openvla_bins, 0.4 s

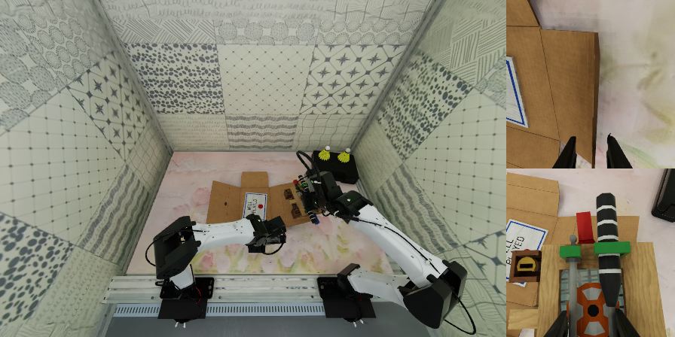R 224 118 752, -13 5 99, 98 -17 14, 38. L 12 309 786, -2 43 90, 0 90 -43, 25. Camera 859, 0 -63 -77

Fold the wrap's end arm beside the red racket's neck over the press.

128 128 128 128 128 128 71 133 63 119 108 141 94 0
